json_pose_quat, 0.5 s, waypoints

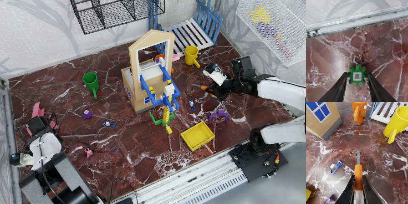R 293 -257 68, 58 33 -74, 50 -86 1, 17. L 252 437 38, 8 39 -92, 98 -20 0, 46. Camera -105 181 857, 47 -21 -86, -40 -92 0
{"right": {"position": [0.293, -0.257, 0.068], "rotation": [0.089, -0.901, -0.246, -0.346], "gripper": 0.017}, "left": {"position": [0.252, 0.437, 0.038], "rotation": [0.129, -0.758, -0.619, -0.160], "gripper": 0.046}}

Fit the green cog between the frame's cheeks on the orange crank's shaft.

{"right": {"position": [0.289, -0.255, 0.073], "rotation": [0.096, -0.901, -0.246, -0.344], "gripper": 0.000}, "left": {"position": [0.254, 0.437, 0.049], "rotation": [0.125, -0.759, -0.617, -0.165], "gripper": 0.001}}
